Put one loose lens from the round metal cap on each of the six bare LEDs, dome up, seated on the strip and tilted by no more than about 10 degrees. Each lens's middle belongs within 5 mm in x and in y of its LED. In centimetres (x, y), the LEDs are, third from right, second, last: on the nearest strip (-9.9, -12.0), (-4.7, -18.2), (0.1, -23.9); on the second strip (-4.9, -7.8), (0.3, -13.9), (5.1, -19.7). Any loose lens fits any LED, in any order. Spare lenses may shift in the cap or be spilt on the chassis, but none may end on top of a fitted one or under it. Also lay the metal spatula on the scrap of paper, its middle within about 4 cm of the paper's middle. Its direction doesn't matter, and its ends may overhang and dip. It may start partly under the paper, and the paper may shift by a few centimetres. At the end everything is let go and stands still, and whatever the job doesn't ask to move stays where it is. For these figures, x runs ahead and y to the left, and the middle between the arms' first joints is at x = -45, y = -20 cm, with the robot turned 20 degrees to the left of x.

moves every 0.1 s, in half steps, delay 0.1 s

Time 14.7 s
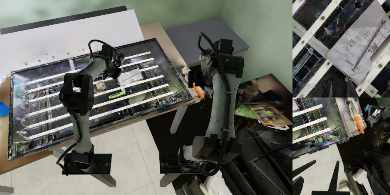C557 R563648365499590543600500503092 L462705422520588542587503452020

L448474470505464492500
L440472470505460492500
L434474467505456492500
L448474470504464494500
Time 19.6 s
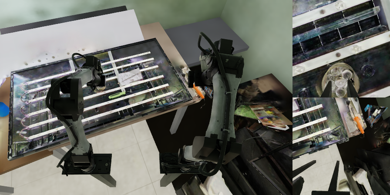C557 R563648365499590543600500503092 L438714411503591542600497499016

L500498502500500500494
hold
hold
hold
L500498502500500500506
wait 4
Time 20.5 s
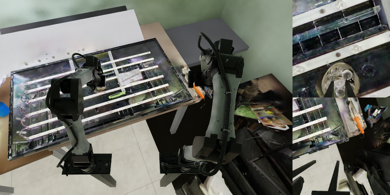C557 R563648365499590543600500503092 L438714411503591542600497499014

hold
hold
L500490504
L500482504504500500500
L501470508508500499500
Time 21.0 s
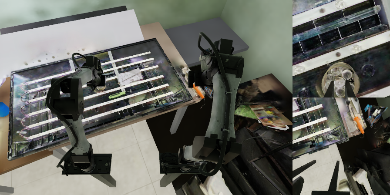C557 R563648365499590543600500503092 L438714411503591541600497499014

L501458510512500499500
L501446512516500499500
L501432512518500499500
L517414513520508499500
L531398512518514499500
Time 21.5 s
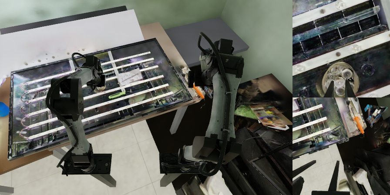C557 R563648365499590543600500503092 L438712411503591542600497499014

L555410514518518499500
L583426518520522499500
L597444511516524497500
L568452509514516497500
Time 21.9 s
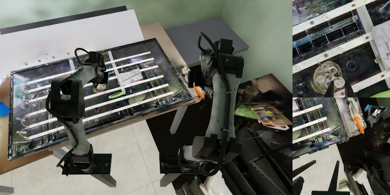C557 R563648365499590543600500503092 L448707411507590544599498489014

L561452513514514497500
L571456511514514497500
L587458512514516497500
L572466509512514497500
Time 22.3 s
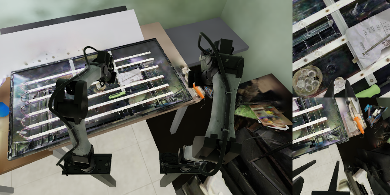C557 R563648365499590543600500503092 L460704412511588545598497481014

L567470511510512497500
L571478511508512497500
L585482512508514497500
L568488505506512496500
